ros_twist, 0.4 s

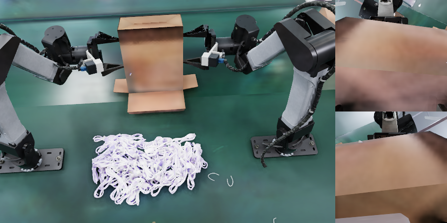R 300 -109 148, 3 100 -3, 48 2 88, 86. L 299 107 143, 2 -100 -4, -49 2 -87, 85. Camera -235 -30 809, 43 -1 -90, -6 -100 -2

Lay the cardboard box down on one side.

right_twist: {linear: {x: 0.084, y: 0.001, z: -0.022}, angular: {x: -0.02, y: 0.60, z: 0.01}}
right_gripper: {position: 0.085}
left_twist: {linear: {x: 0.083, y: -0.002, z: -0.024}, angular: {x: 0.03, y: 0.59, z: 0.00}}
left_gripper: {position: 0.086}
